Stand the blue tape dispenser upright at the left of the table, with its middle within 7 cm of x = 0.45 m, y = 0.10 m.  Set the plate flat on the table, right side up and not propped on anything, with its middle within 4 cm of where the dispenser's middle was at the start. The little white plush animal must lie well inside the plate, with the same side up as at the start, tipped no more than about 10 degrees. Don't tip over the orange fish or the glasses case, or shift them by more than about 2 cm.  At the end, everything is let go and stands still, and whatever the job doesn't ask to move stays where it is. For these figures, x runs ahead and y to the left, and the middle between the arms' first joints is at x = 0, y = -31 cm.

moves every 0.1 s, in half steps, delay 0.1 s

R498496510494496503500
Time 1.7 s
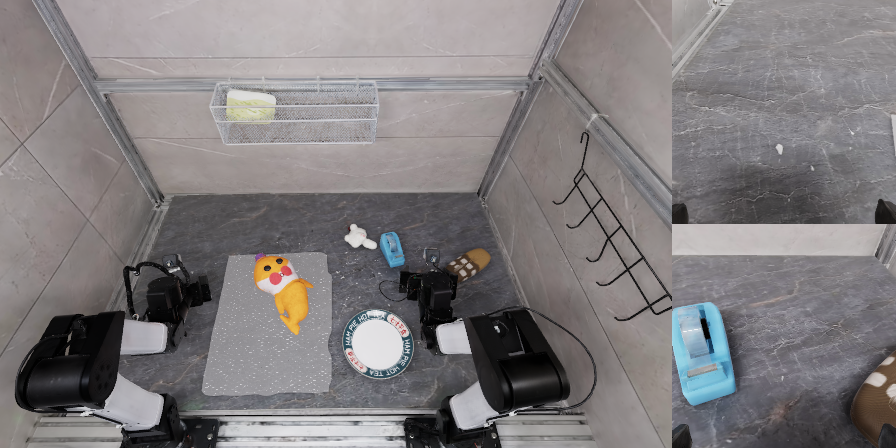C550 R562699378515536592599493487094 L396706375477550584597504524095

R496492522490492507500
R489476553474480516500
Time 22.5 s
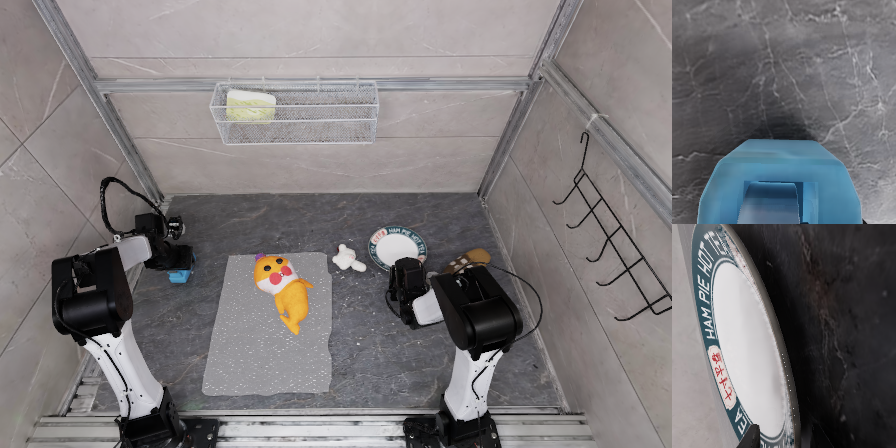C550 R546717389501554584501584446025 L385717397500591541600499502054

R500500500
hold
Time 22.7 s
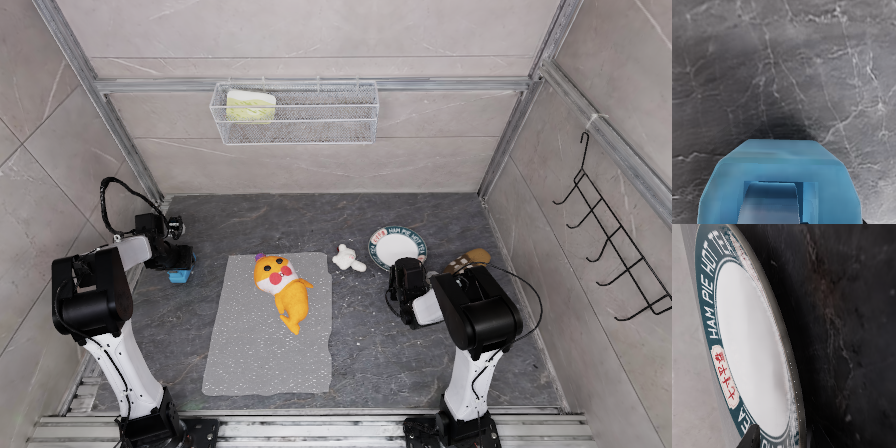C550 R546717389501554584501584446025 L385717397500591541600499502054

hold
R501494486 L500500500500500500540
R500486473 L500500500500500500540
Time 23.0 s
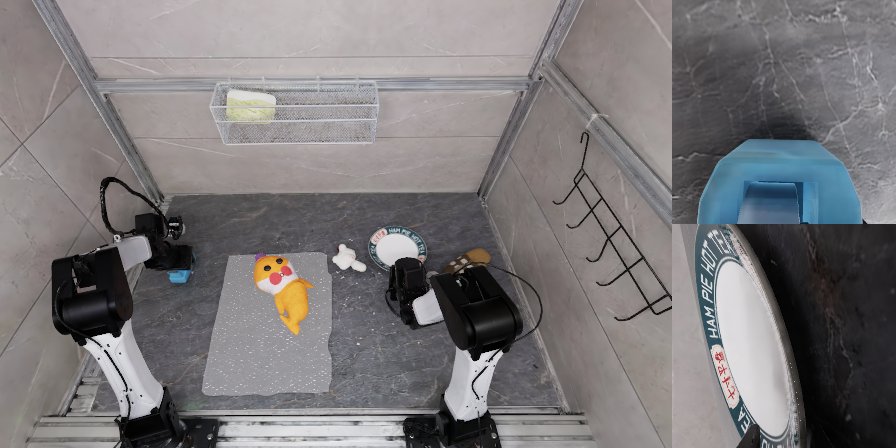C550 R546717389501554584501584446025 L385717397500591541600499502057

R501468448 L500500500500500500532
R501446432
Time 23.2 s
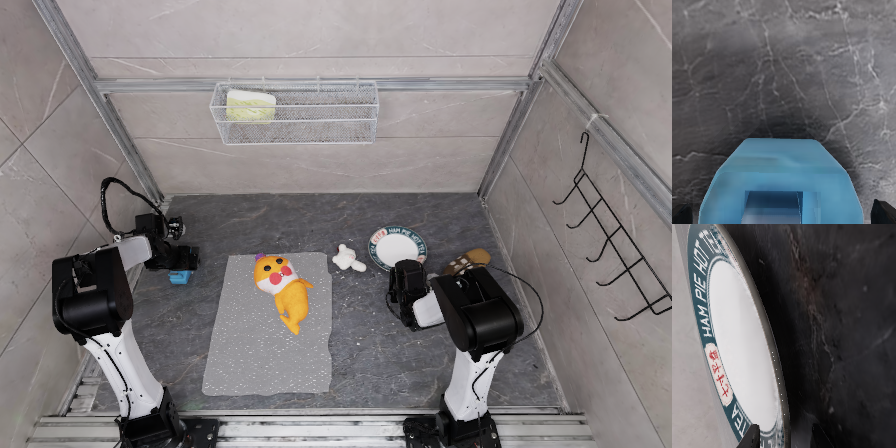C550 R546717387501555583501583445025 L385717396500591540600499502091

R503422438 L500496503
R505410446502502496500 L500496503
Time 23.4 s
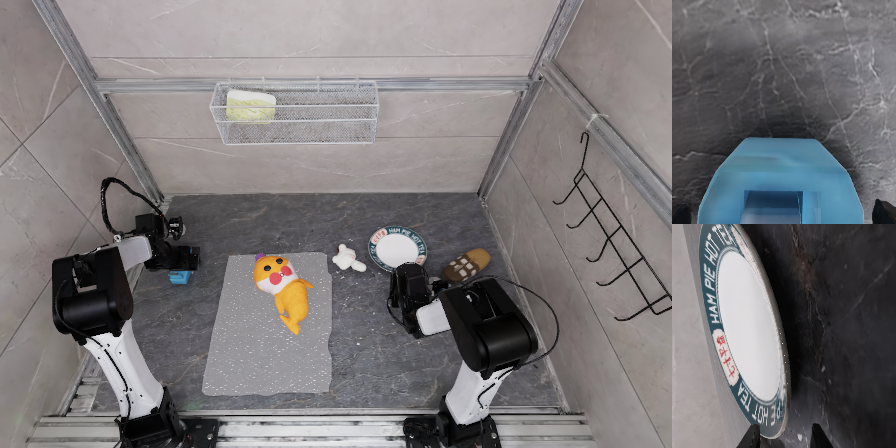C550 R545712381499554584501584446025 L385717396500591540600499502092

R503428468498490486505 L500480500
R500456476493478477505 L499466499
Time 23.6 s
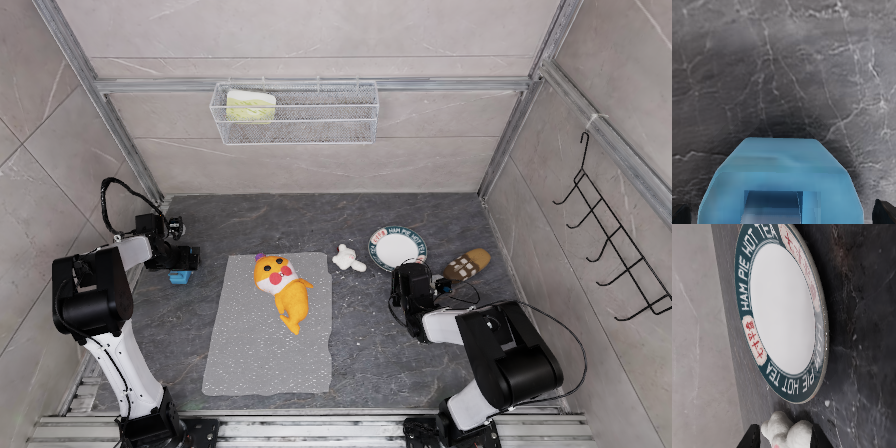C550 R544702379498550586500587450026 L385718396500592540600499502092

R489490491489458461510 L499422493
R477496507491440451508 L498376491
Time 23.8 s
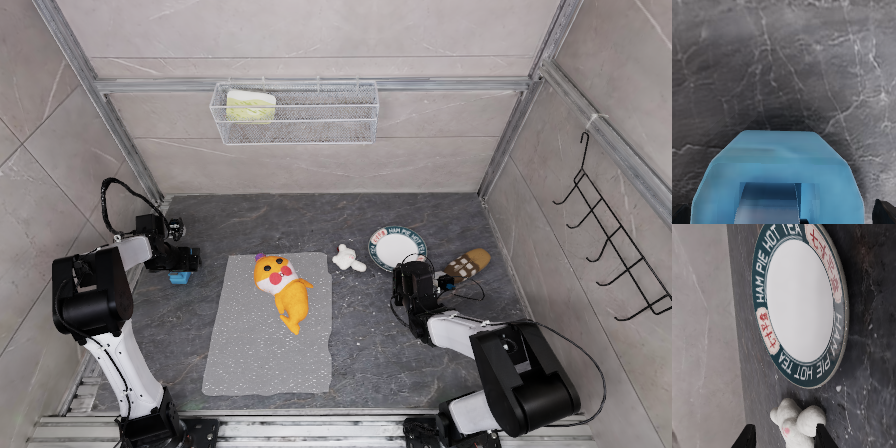C550 R543700377495551586507586449031 L386718395501593538600498502092

R472486520497428446511 L498340480510500502500
R466482525500420443507 L502326466511500503500
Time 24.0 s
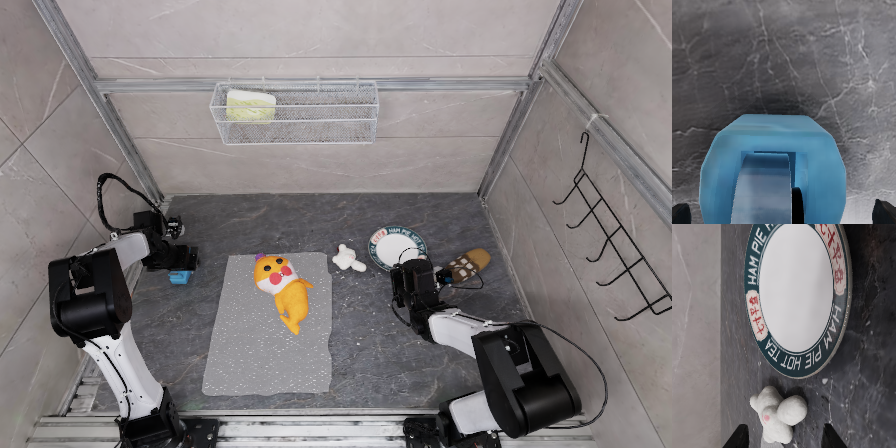C550 R542700377489554583523583449038 L386712394501593537600498502092

R462488524499416442511 L512366421507500502500
R461492519499412442508 L524410386
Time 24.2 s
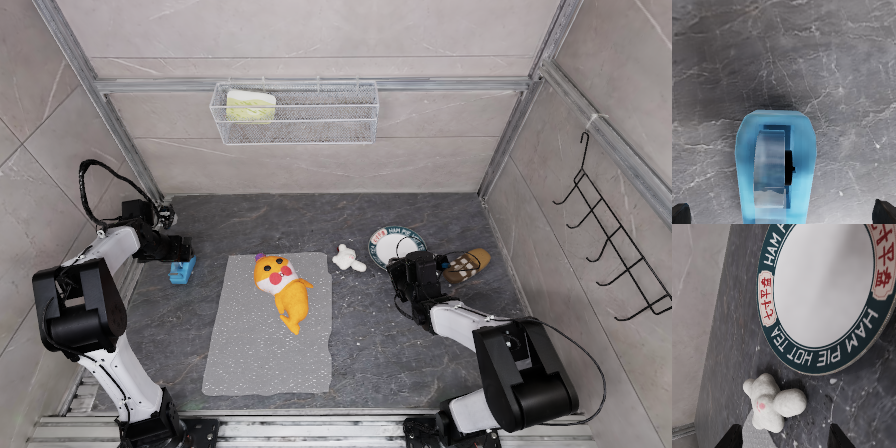C550 R540698380481556581542579455044 L386699392500591541600499502092

R461494516499412442511 L527450375
R463494512499412442508 L527470384
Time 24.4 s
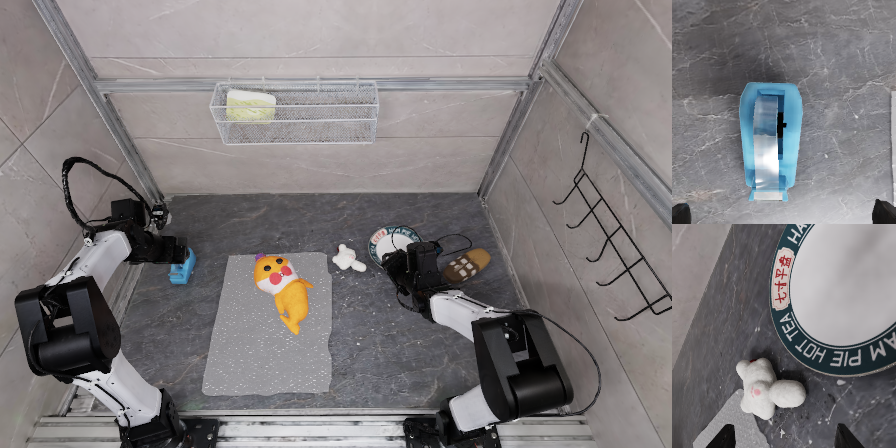C550 R537697383472559576560572466051 L388692383500591541600500502092

R464496511499412442511 L517476423
R467498508499412442508 L510480448
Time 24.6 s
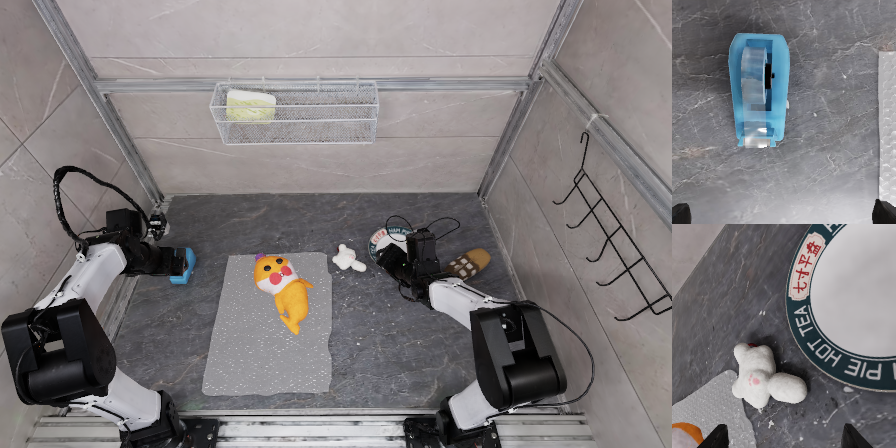C550 R534696385465563570575563480058 L391690374500592540600499502092

R470500506497412443511 L503482473
R472502501497412443508 L501486486
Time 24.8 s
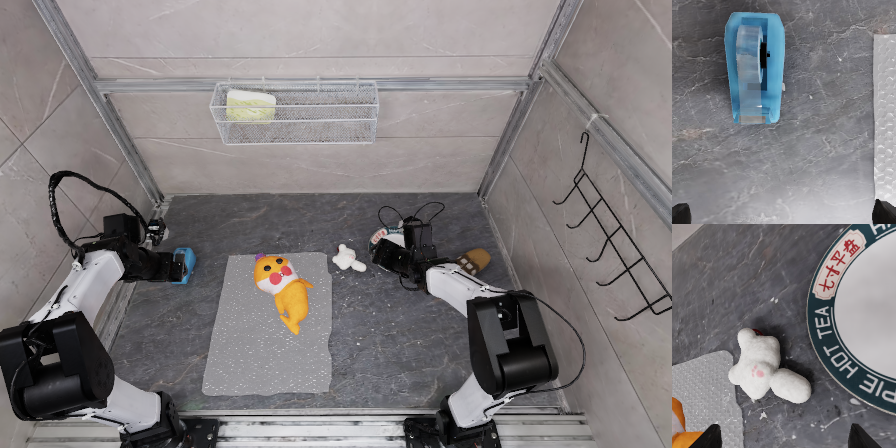C550 R531695388461567562585553497065 L391690370500592539600499502092

R475502499496412442511 L500486492
R473502494494412443507 L500486494
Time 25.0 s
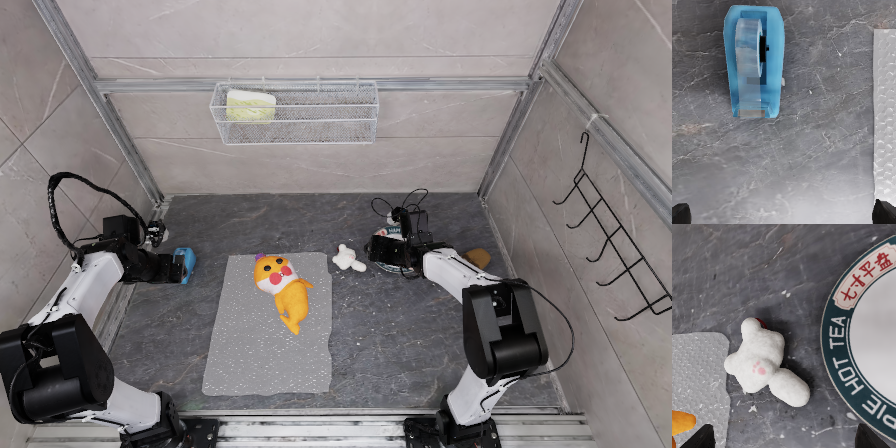C550 R529694391458573555590541515072 L391690370500592539600499502092

R474502492494412443511 L500486494
R469504487491410443508 L499484496506500500500
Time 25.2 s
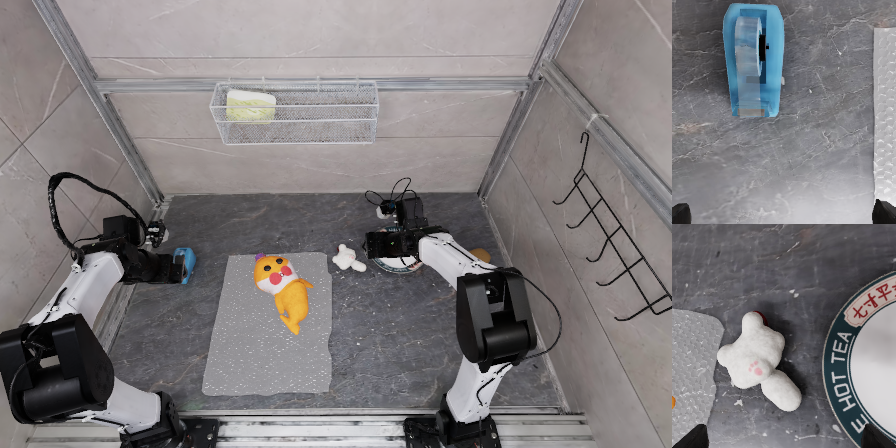C550 R527693394459578547590528532079 L391690369500592539600499502092

R470510484490414444511 L500484497
R474514486491420446507 L500490500
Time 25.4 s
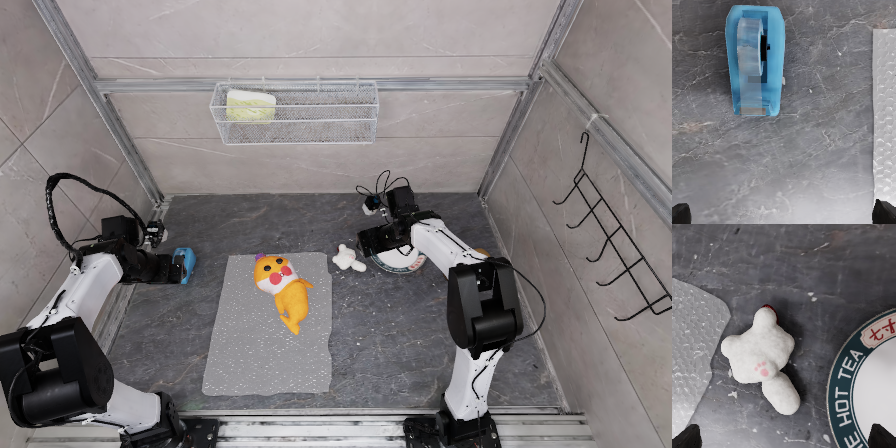C550 R523692396460583539584517551086 L391689369500592540600500502092

R468528483491434454506
R463536483489448461500
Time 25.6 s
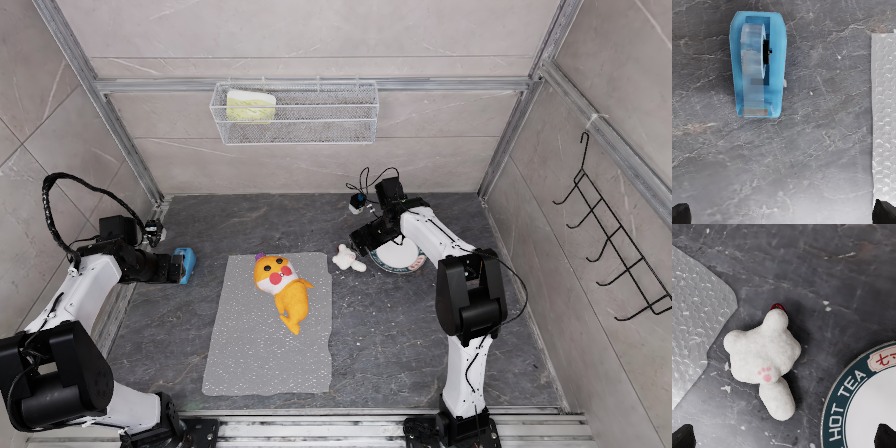C550 R519693398463587532575507566091 L391688369499591541600500502092

R467536481490466474500
R477530483491480484500
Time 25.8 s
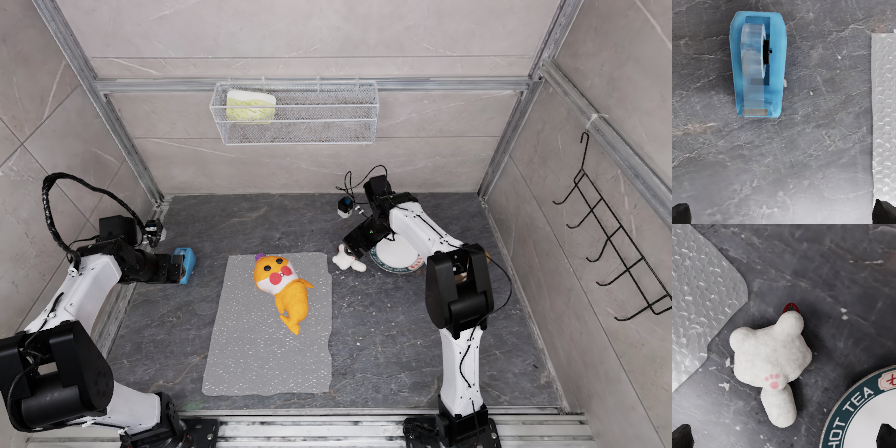C550 R515696398467591527566502575092 L391688369499591541600500502092

R495516486493490490500
R503502492496496493500
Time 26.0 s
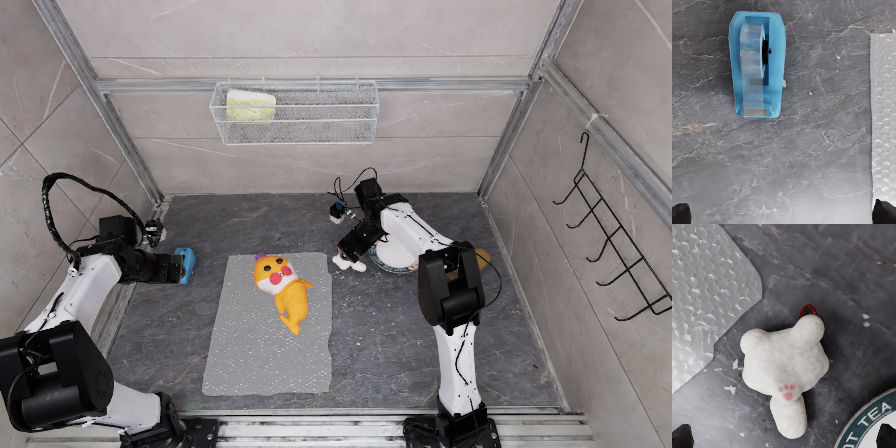C550 R512699397469592523562501578092 L391688369500591541600500502092

R504496496
R503494494
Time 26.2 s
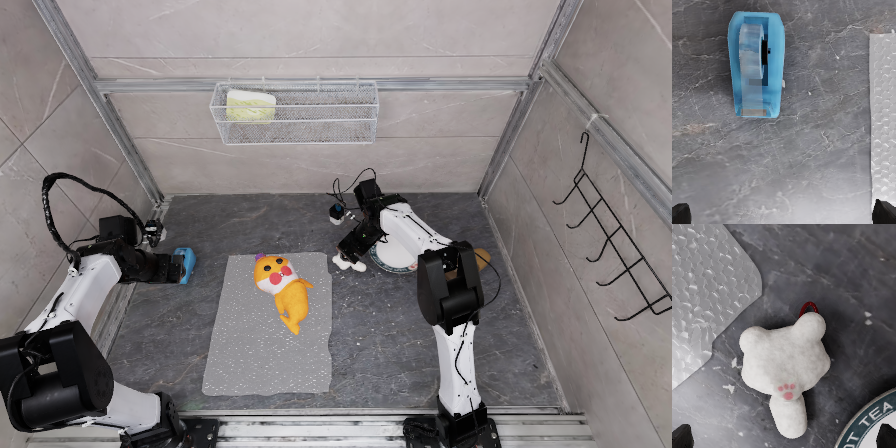C550 R513699397470593523562501578092 L391688369500591541600499502092

R502496493
R502498493
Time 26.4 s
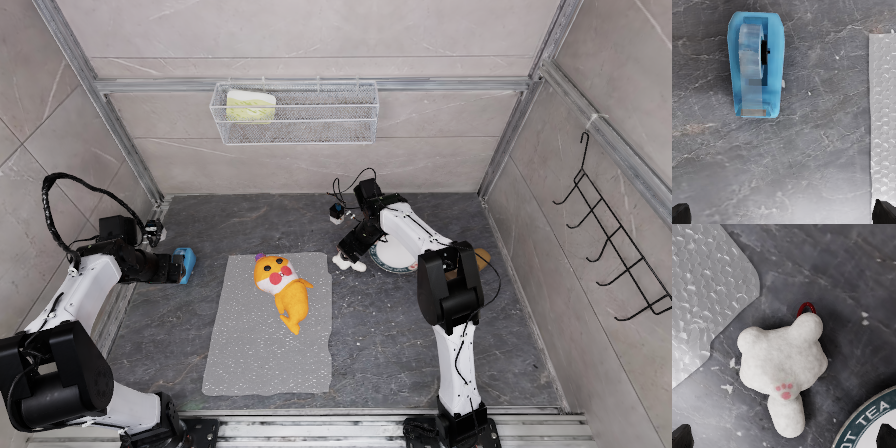C550 R513699397470593523562500578092 L391688369500591541600499502092

R502498493
R500500494
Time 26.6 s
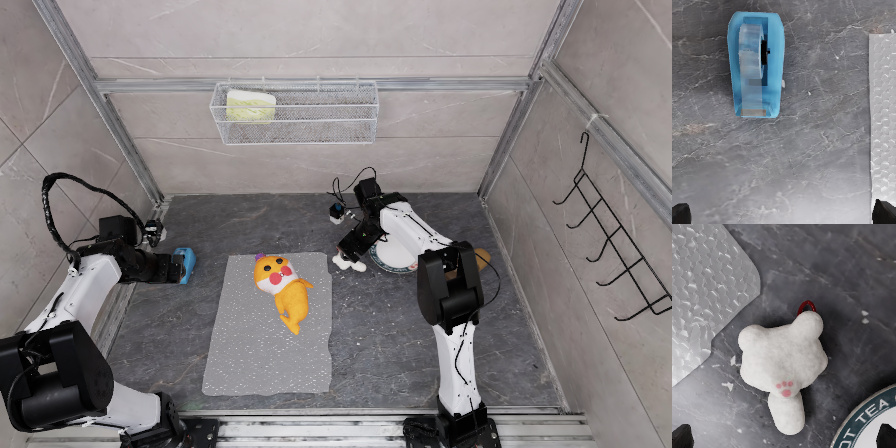C550 R513698397471593523562500578092 L391688369500591541600499502092

R500502494
hold
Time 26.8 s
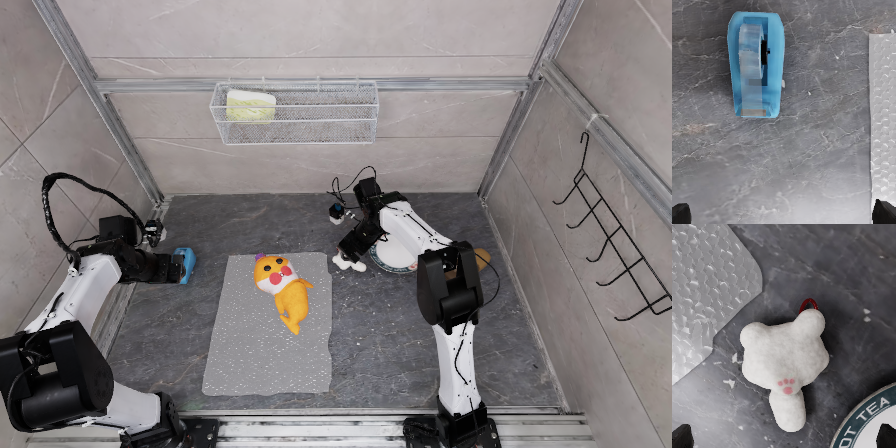C550 R513698396471593522562501579092 L391688369500591541600499502092

hold
hold
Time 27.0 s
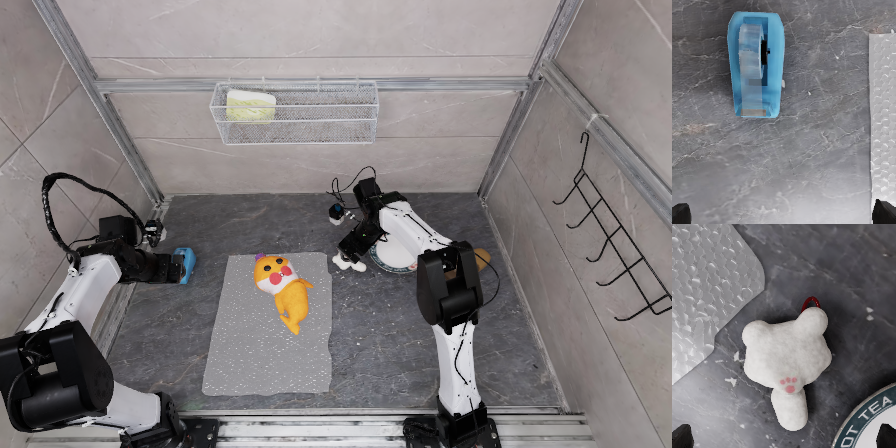C550 R513698396471593521561501579093 L391688369500591541600499502092

hold
R493514507501496501500
R487528512501492501500
R475556523501484501500
R463574531503480503500
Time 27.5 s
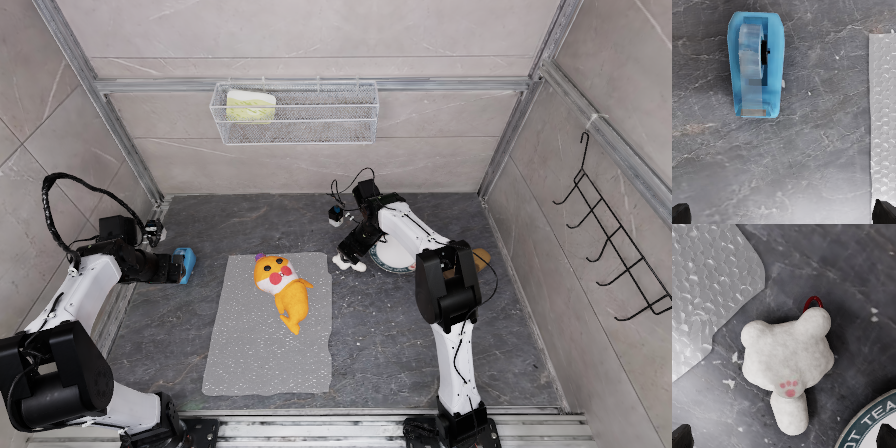C550 R513701396472594520560501580093 L391688369500591541600499502092

R462578532504484504500
R465574527505488506500
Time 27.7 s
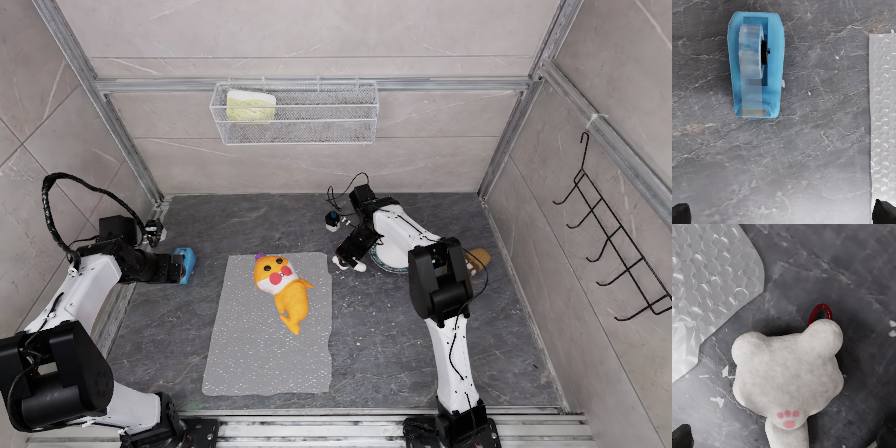C550 R511709398472595517556502583093 L391688369500591541600499502092

R472548523507492507500
R478532520508496509500
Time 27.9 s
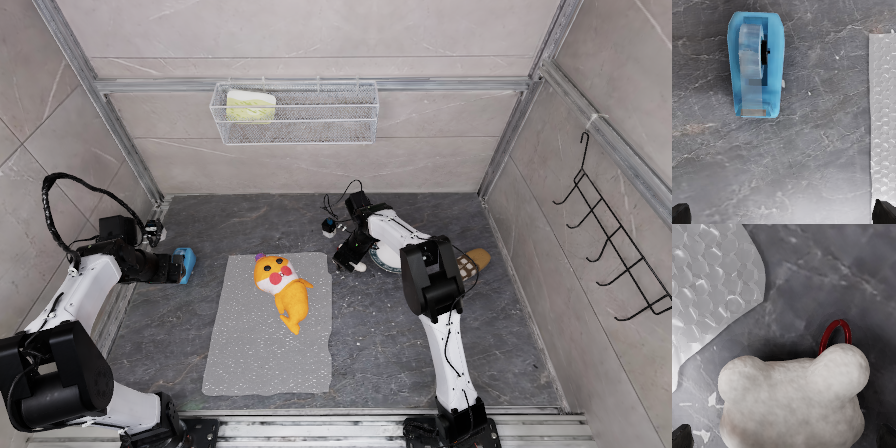C550 R509716399472595516554502584093 L391688369500591541600499502092

R482514513507498507500
R487508506504498507500
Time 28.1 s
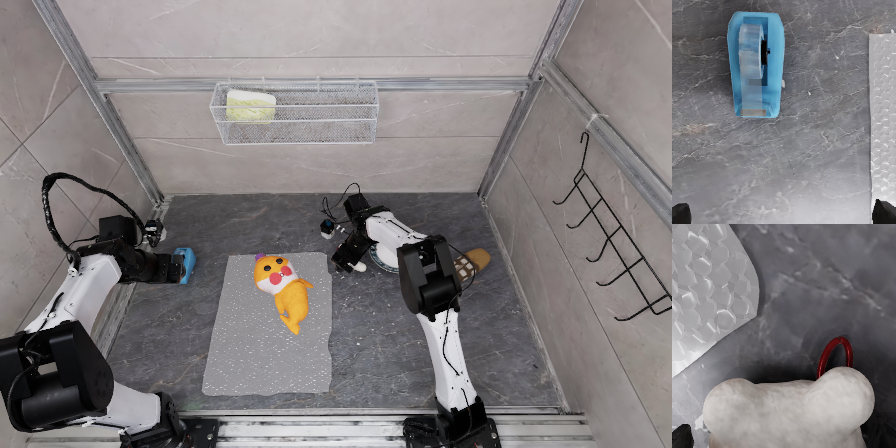C550 R508718401471594517553501585093 L391688369500591541600499502092

R490508501
R494508497
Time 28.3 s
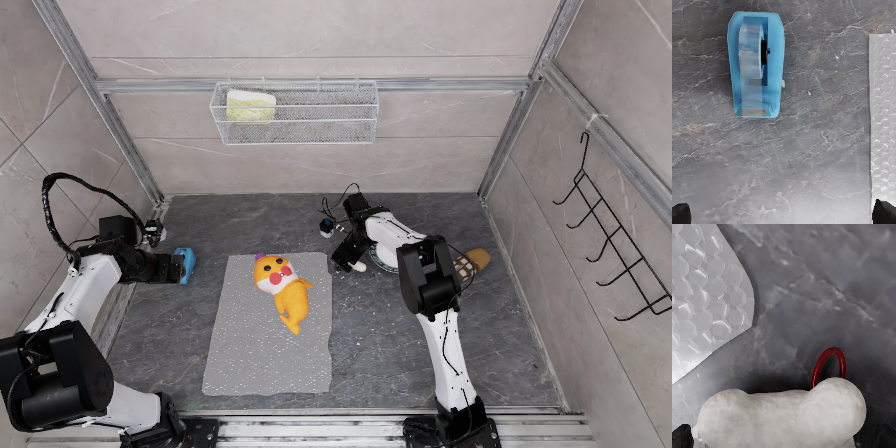C550 R507717402470594519553500585093 L391688369500591541600499502092

R496510496
R496510496
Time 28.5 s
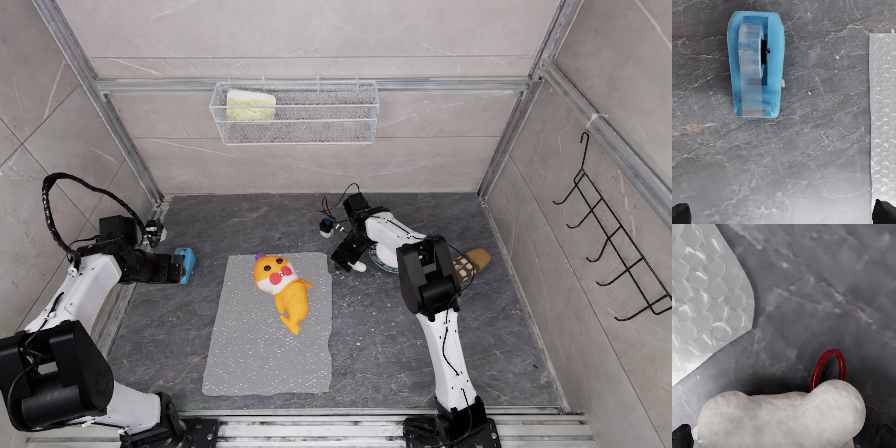C550 R507718402470593519553500585093 L391688369500591541600499502092

R496508496
R497506497
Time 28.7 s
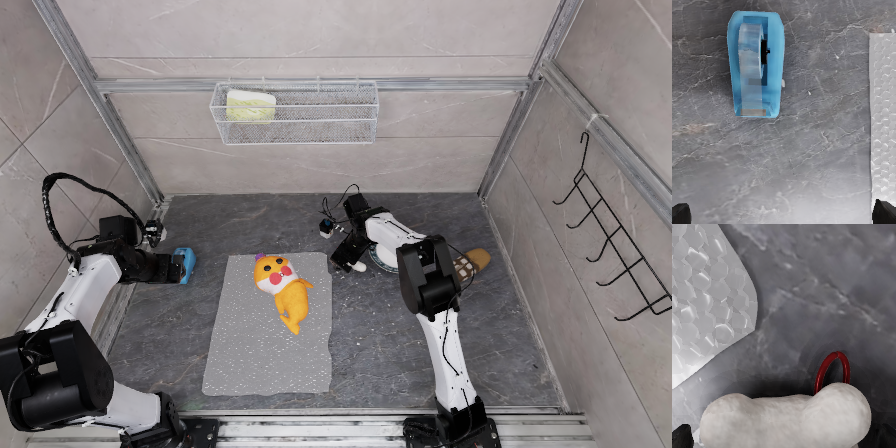C550 R507718401469593519553500585093 L391688369500591541600499502092

hold
hold
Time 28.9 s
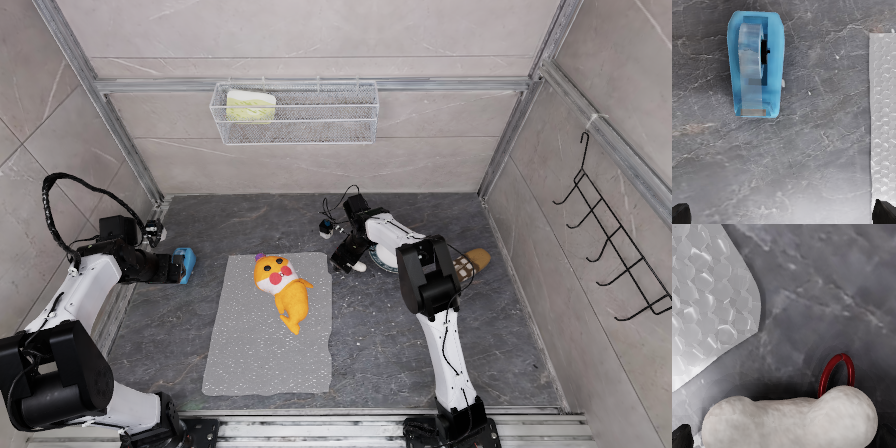C550 R506718401468593518552501585093 L391688369500591541600499502092

hold
hold
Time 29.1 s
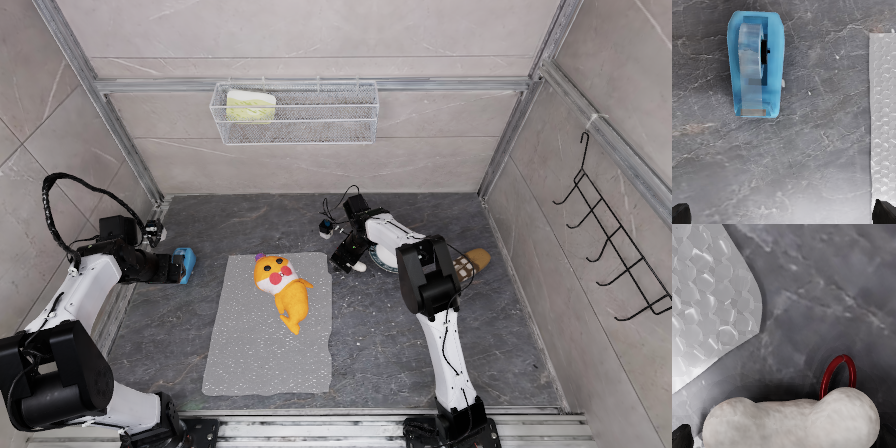C550 R506719401468593518552501585093 L391688369500591541600499502092

hold
R503500500499502499460
R501500499499502499460
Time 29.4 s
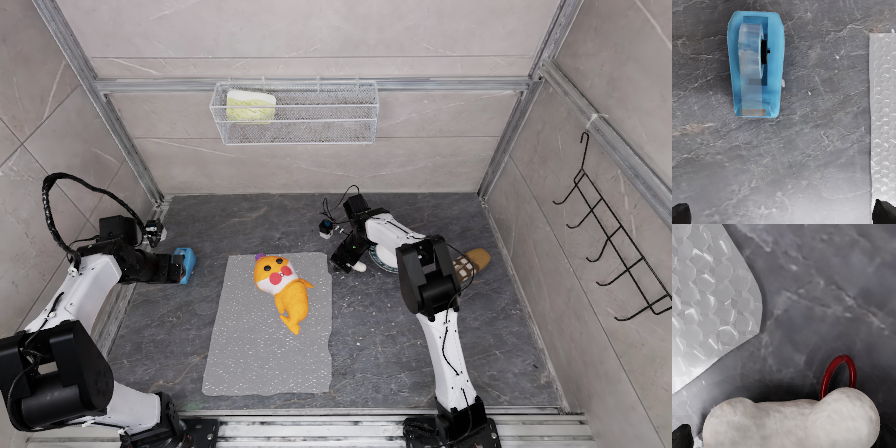C550 R506719401468593518552501585084 L391688369500591541600499502092

R503500500499500499460
R503498500500502500460
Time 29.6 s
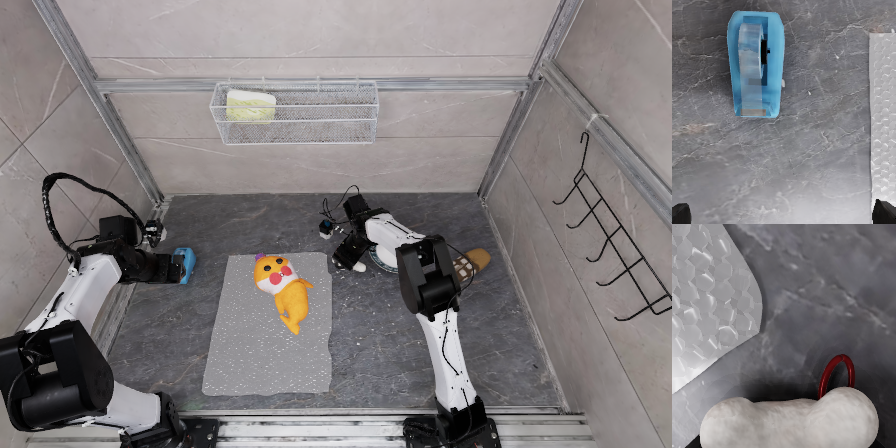C550 R506719401468593518552501585066 L391688369500591541600499502092

R503498500500502500460
R503498500500500500460
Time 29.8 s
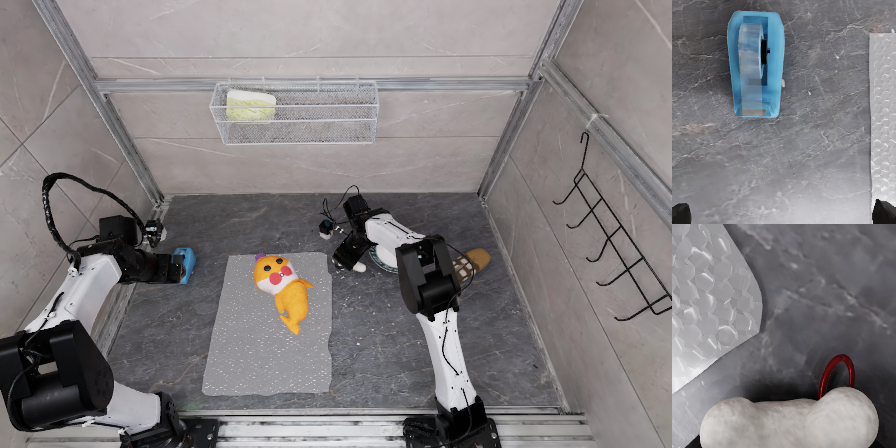C550 R506719401468593518552501585066 L391688369500591541600499502092

R501482501
R501468501
R501428501
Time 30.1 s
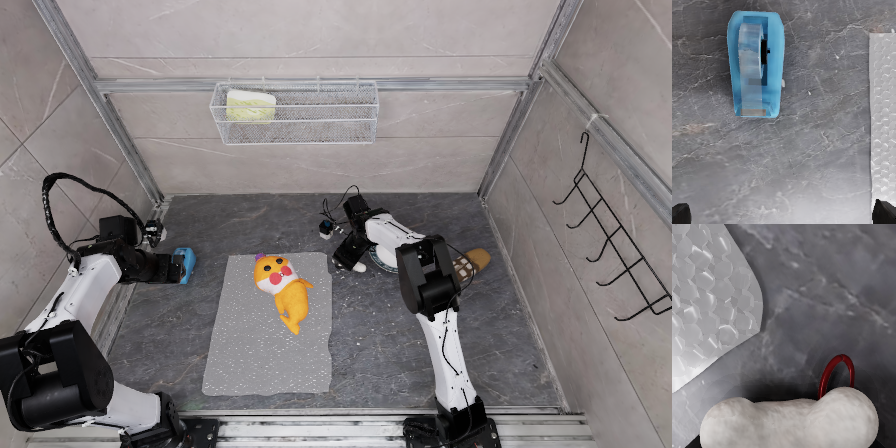C550 R506719401468593517552502585066 L391688369500591541600499502092

R501390504
R522380512
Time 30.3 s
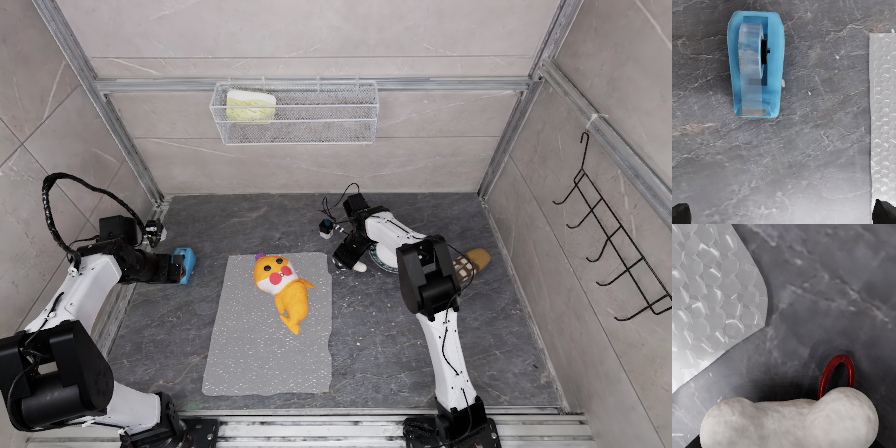C550 R506716401469594516552503585066 L391688369500591541600499502092

R546386512
R591420514
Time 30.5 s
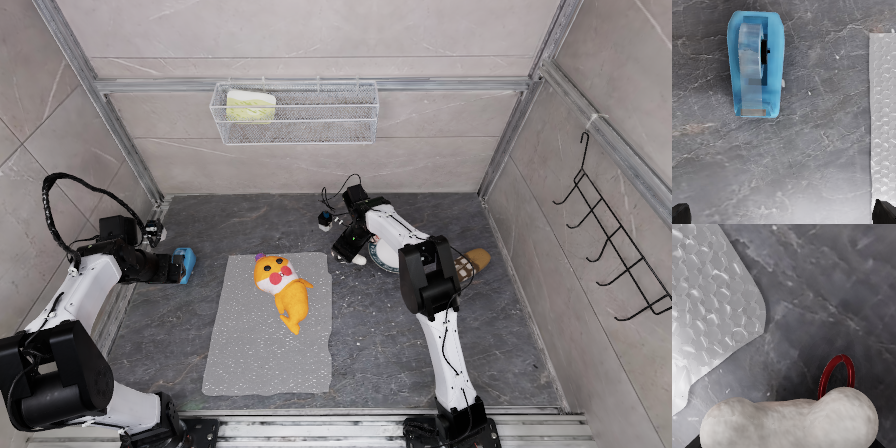C550 R506710402469593517552502585066 L391688369500591541600499502092

R633442525
R655456535506500503490
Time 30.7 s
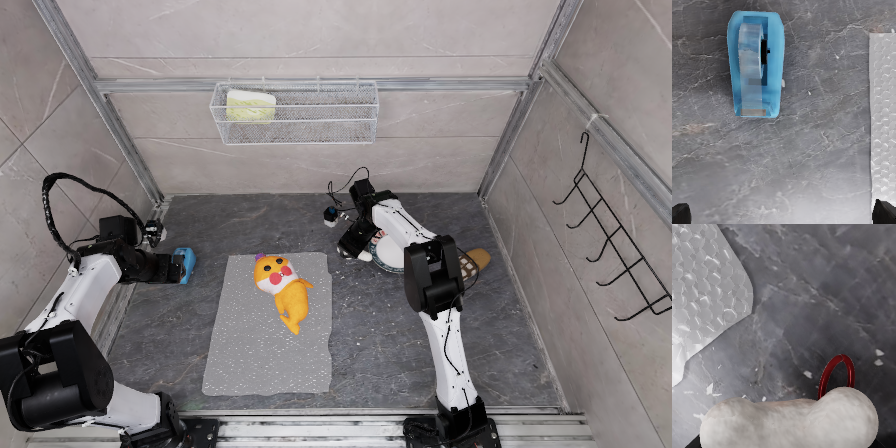C550 R513707403469594515553504585066 L391688369500591541600499502092

R655460537508498506490
R623474532511494506490
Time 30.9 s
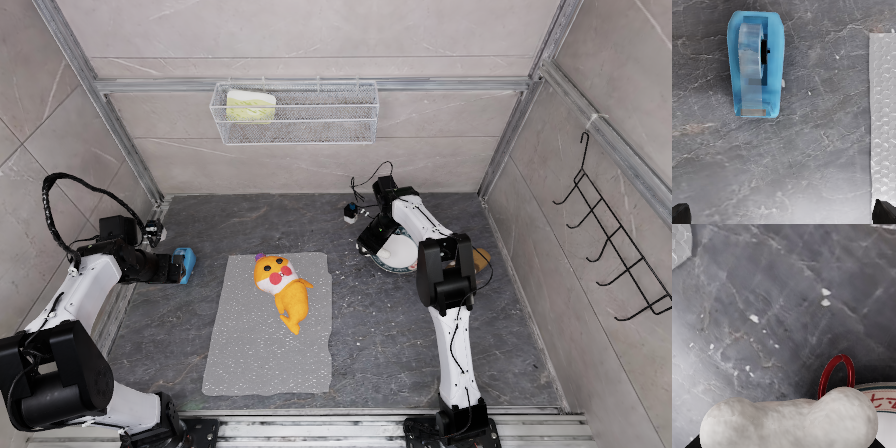C550 R528707406470594515556505583066 L391688369500591541600499502092

R592496527510490505490
R553526517507490505490
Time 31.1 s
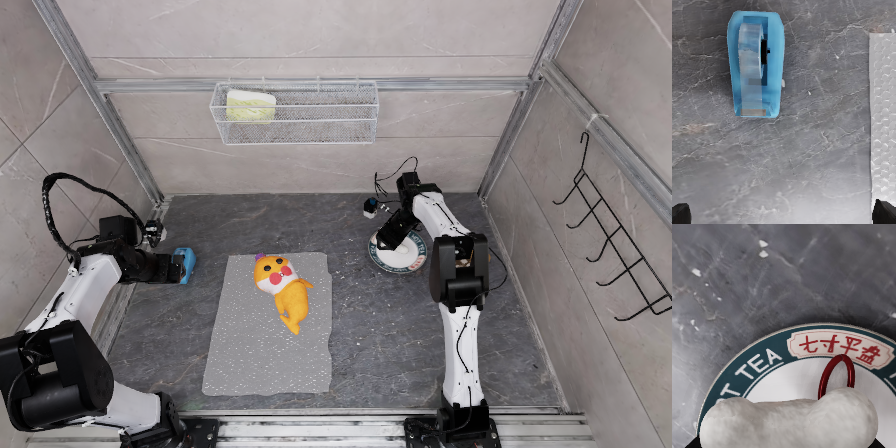C550 R540706409469593518557503582066 L391688369500591541600499502092

R519550509504488504490
R501552504503490503490
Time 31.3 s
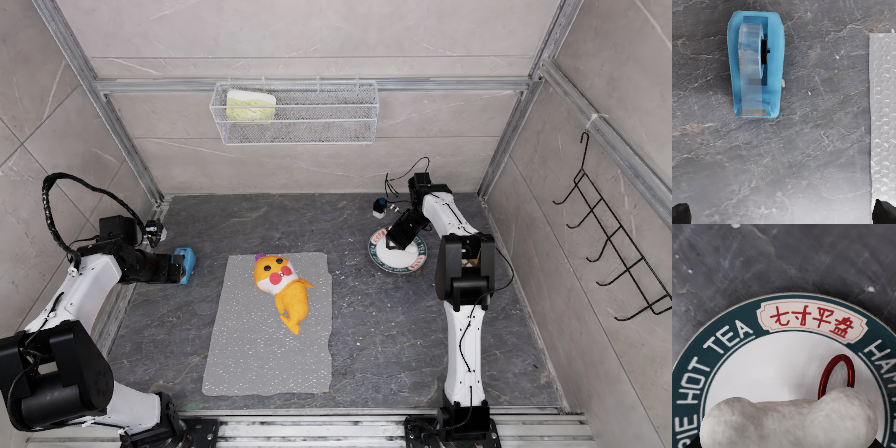C550 R545708410469593518556503583066 L391688369500591541600499502092

R498546504504492502490
R497530508506496500490
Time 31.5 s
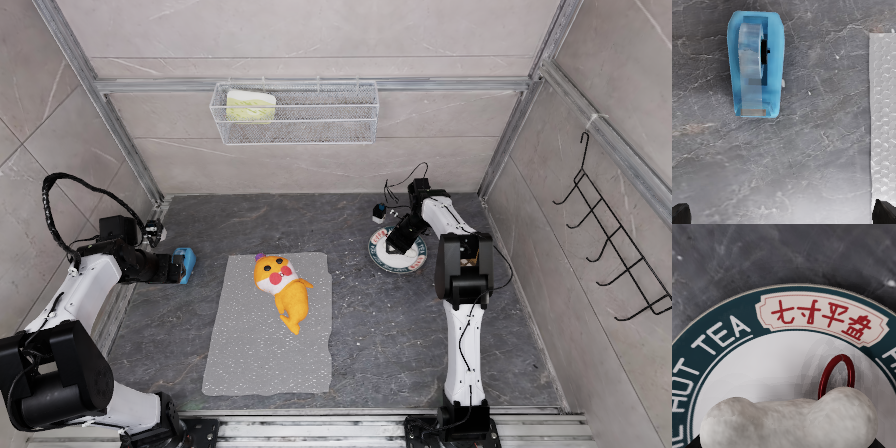C550 R545713409468593516554504584066 L391688369500591541600499502092

R495520510507496499490
R495510510506496500490
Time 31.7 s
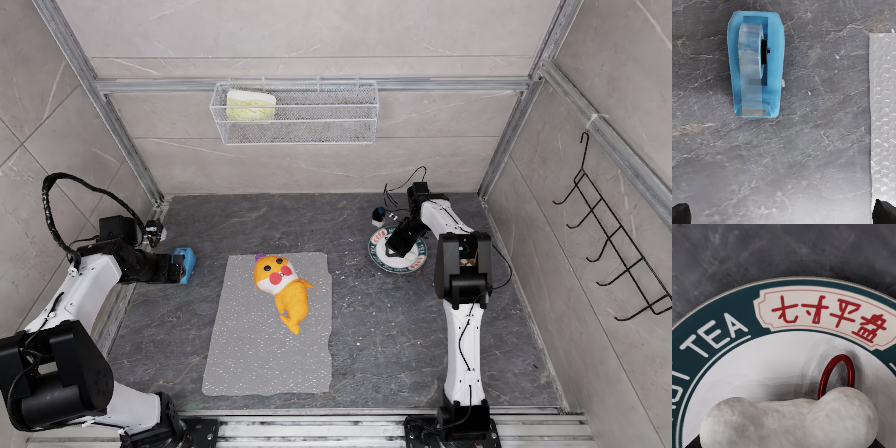C550 R545716409468593516554504584066 L391688369500591541600499502092

R495508507
R496504504503498500528
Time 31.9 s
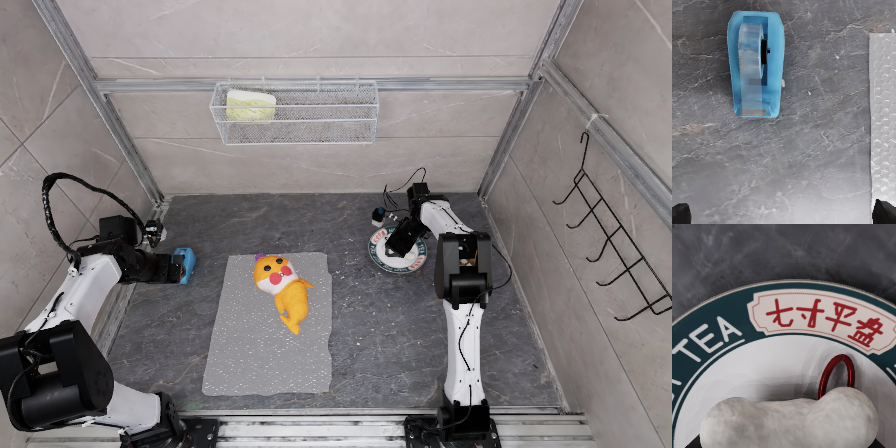C550 R545716410468593517554503584066 L391688369500591541600499502092

R496502504503498500528
R496500501503498500524
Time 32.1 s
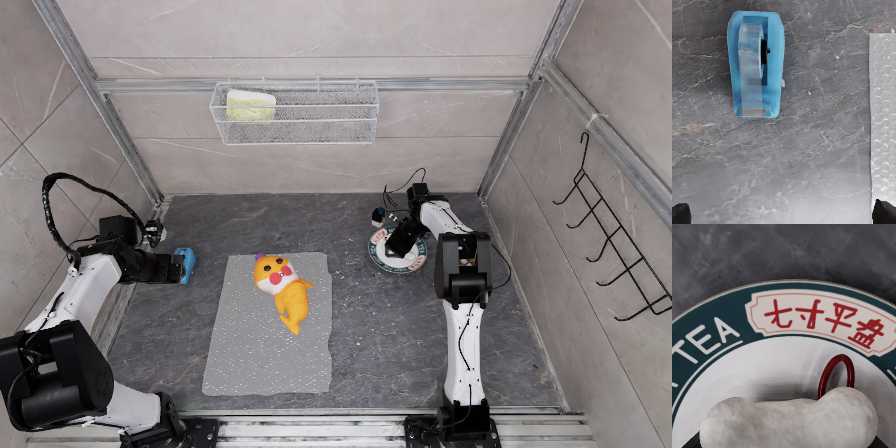C550 R545717410468593518553502584080 L391688369500591541600499502092

R496500501
R496500498
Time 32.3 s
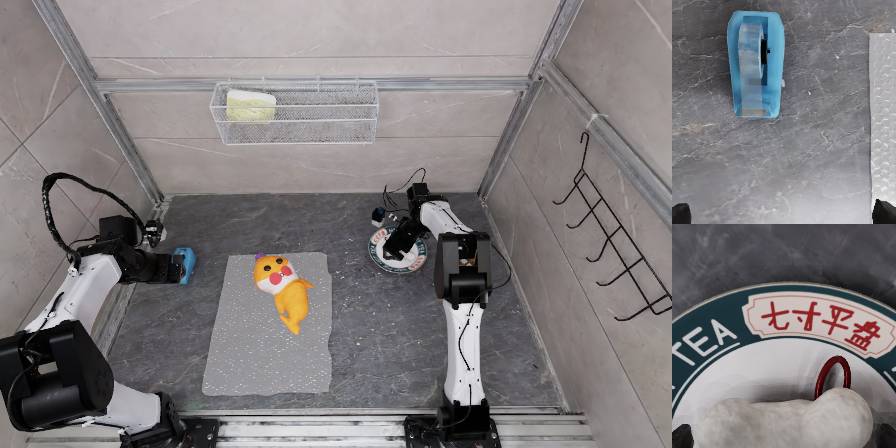C550 R545717411468593518553502584092 L391688369500591541600499502092

R497498500
hold
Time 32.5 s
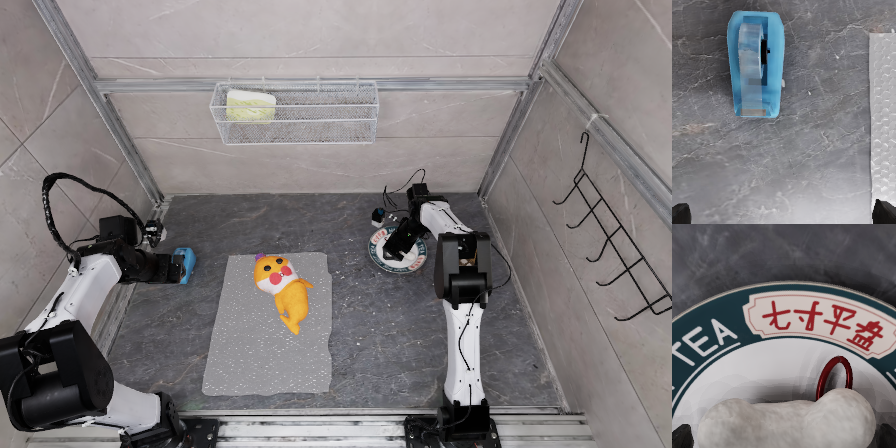C550 R544717410468593518553502585093 L391688369500591541600499502092

hold
R499496501
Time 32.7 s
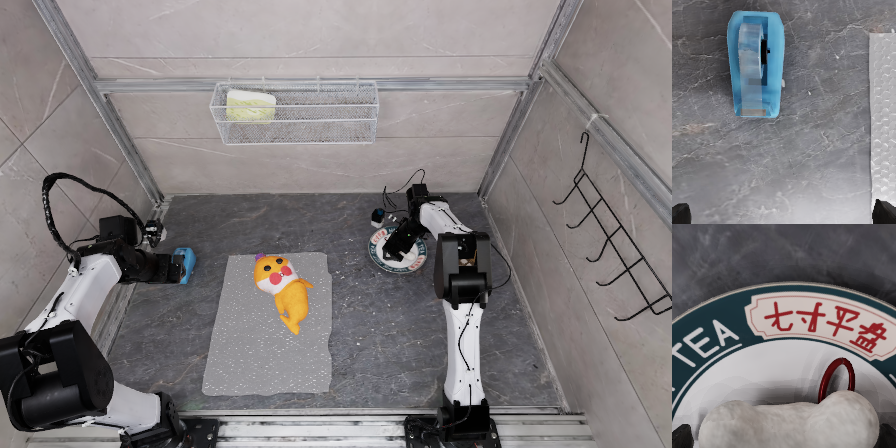C550 R544717410468593518553502585093 L391688369500591541600499502092

hold
R500496500
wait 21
R501482499
R504468499
R507424496
R513384496
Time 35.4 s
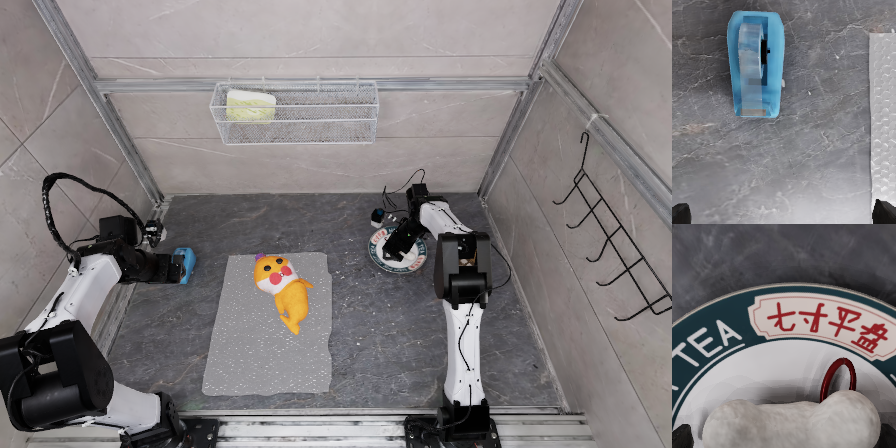C550 R544716410468593517553502585093 L391688369500591541600499502092

R518362478
R518360451
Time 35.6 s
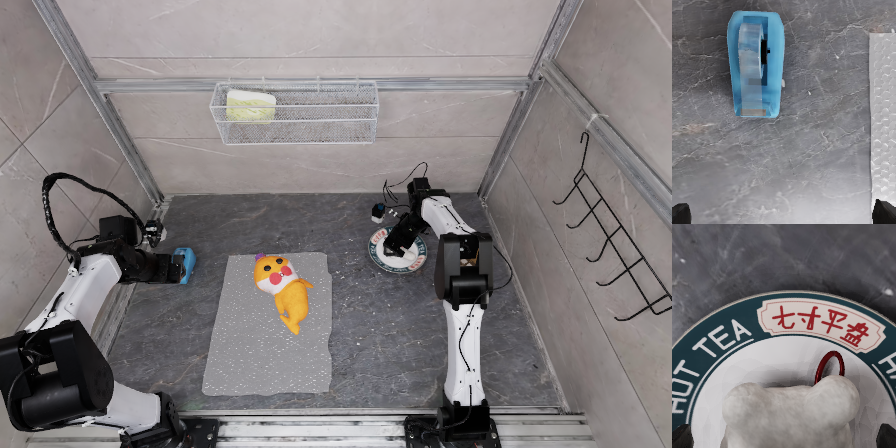C550 R544709410468593519552501585093 L391688369500591541600499502092

R519398402
R522436369493500498500
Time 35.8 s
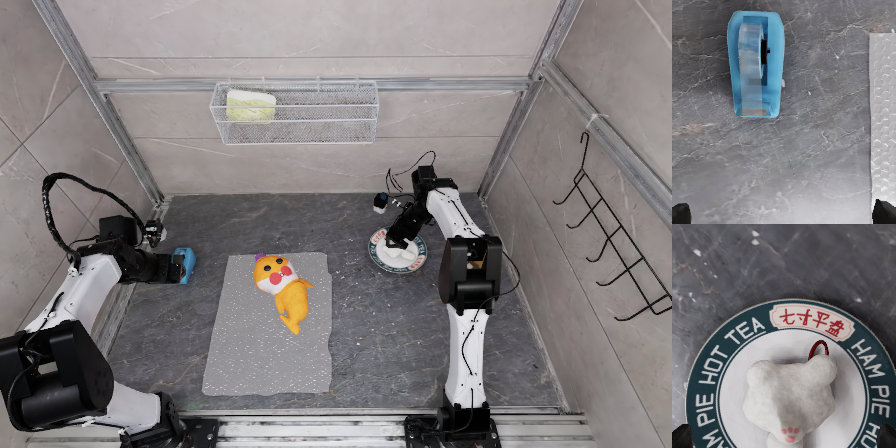C550 R545696407467592522552498586093 L391688369500591541600499502092

R519470366490502498500
R516480396
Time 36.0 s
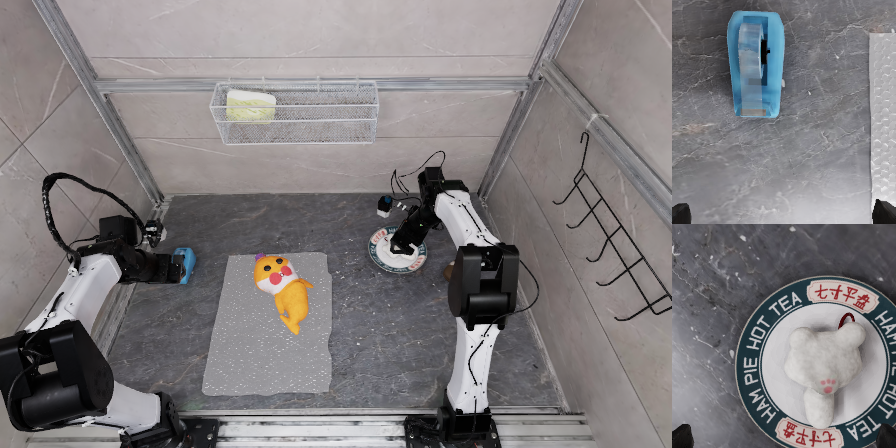C550 R546690395467593519551500586093 L391688369500591541600499502092

R513488437
R513494464
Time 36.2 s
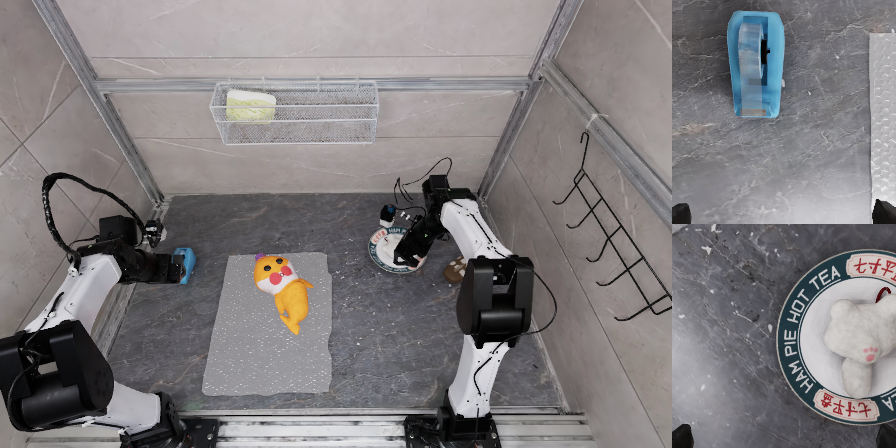C550 R546688385467593517551502586093 L391688369500591541600499502092

R512500489
R510504499
